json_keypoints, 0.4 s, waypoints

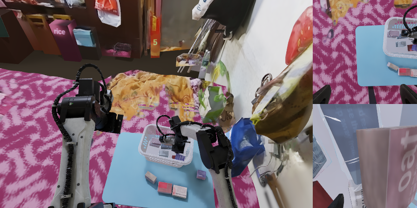R 415 -48 25, 8 -3 -100, 98 -15 9, 52. L 277 269 403, 44 -2 -90, -3 -100 1, 94. Camera -81 64 934, 68 4 -73, 10 -99 3
{"right": {"points": [404.6, -44.1, 144.2, 379.2, -42.4, 21.6, 449.8, -53.2, 27.8]}, "left": {"points": [224.0, 271.4, 510.1, 275.8, 212.2, 403.1, 278.9, 325.9, 402.2]}}

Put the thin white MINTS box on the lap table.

{"right": {"points": [405.3, -43.4, 141.3, 379.6, -43.0, 18.7, 449.8, -54.2, 24.8]}, "left": {"points": [223.9, 271.4, 510.2, 275.6, 212.0, 403.2, 278.9, 326.0, 402.3]}}
